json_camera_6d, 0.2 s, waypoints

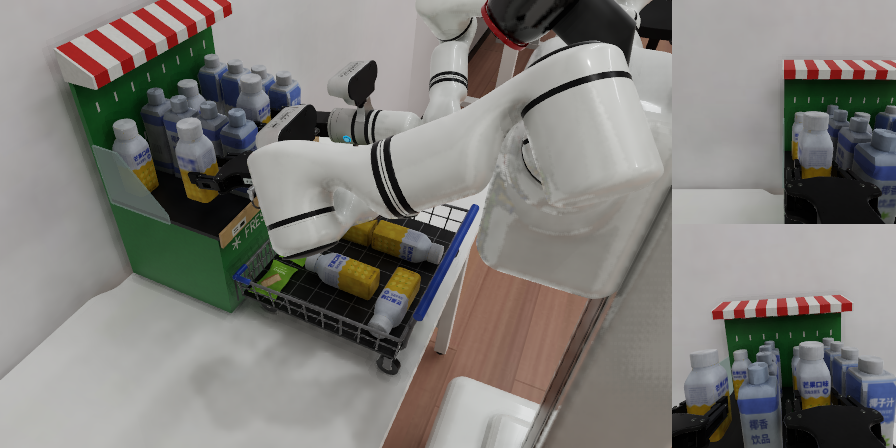R -124 -184 960, -88 -15 44, 44 -59 68, 45. L -200 -86 853, -87 -11 49, 46 -58 68, 46. Camera 783, 0 -76 -65
{"right": {"position": [-0.124, -0.184, 0.960], "rotation": [-0.163, -0.795, -0.584, 0.438, -0.589, 0.679], "gripper": 0.045}, "left": {"position": [-0.200, -0.086, 0.853], "rotation": [-0.205, -0.807, -0.554, 0.456, -0.580, 0.675], "gripper": 0.046}}

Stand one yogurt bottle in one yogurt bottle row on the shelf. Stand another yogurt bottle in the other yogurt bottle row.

{"right": {"position": [-0.154, -0.189, 0.981], "rotation": [-0.219, -0.808, -0.546, 0.443, -0.581, 0.682], "gripper": 0.000}, "left": {"position": [-0.240, -0.091, 0.875], "rotation": [-0.191, -0.804, -0.564, 0.450, -0.582, 0.678], "gripper": 0.000}}
